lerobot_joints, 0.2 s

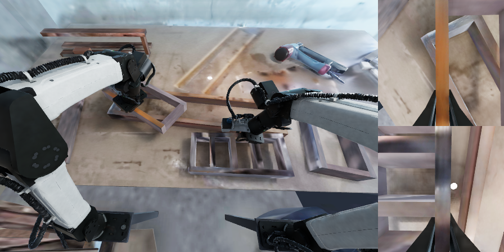R joints 16 101 67 -49 -18 -73, 310 -170 68, 3 32 -95, 100 -2 2, 19. L joints -15 116 97 -66 -24 -71, 407 267 114, 17 37 -91, 84 -54 -6, 19. Camera 64 11 570, 50 3 -87, 4 -100 -1
{"right_j1.pos": 15.5, "right_j2.pos": 101.3, "right_j3.pos": 67.0, "right_j4.pos": -48.8, "right_j5.pos": -17.7, "right_j6.pos": -72.6, "right_grip.pos": 20, "left_j1.pos": -15.5, "left_j2.pos": 116.0, "left_j3.pos": 96.6, "left_j4.pos": -66.3, "left_j5.pos": -23.8, "left_j6.pos": -70.9, "left_grip.pos": 20}

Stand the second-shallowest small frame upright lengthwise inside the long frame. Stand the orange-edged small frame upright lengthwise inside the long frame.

{"right_j1.pos": 15.5, "right_j2.pos": 95.7, "right_j3.pos": 74.9, "right_j4.pos": -62.2, "right_j5.pos": -19.3, "right_j6.pos": -71.5, "right_grip.pos": 0, "left_j1.pos": -14.4, "left_j2.pos": 113.7, "left_j3.pos": 105.9, "left_j4.pos": -74.0, "left_j5.pos": -23.3, "left_j6.pos": -70.2, "left_grip.pos": 0}
